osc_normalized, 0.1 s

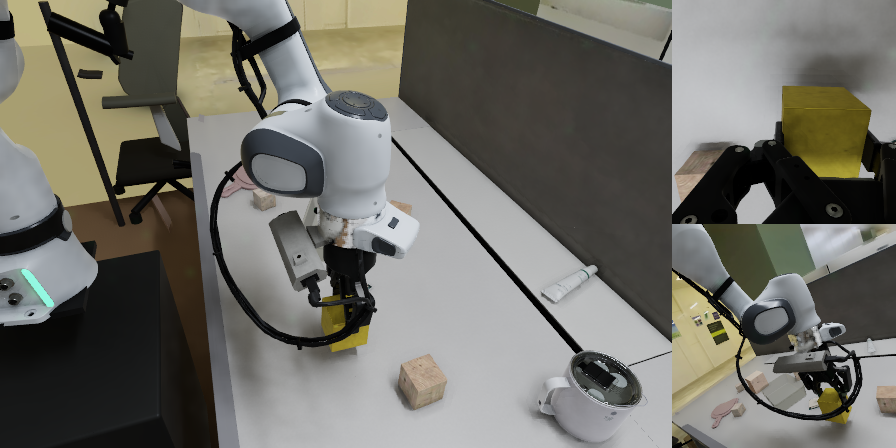R 444 -206 82, -4 0 -100, 0 100 0, 60. Camera 283 -641 607, 25 76 -60, 95 -31 1

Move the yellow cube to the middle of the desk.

[-0.039, 0.007, -0.030, 0.002, -0.001, -0.007, 0.55]
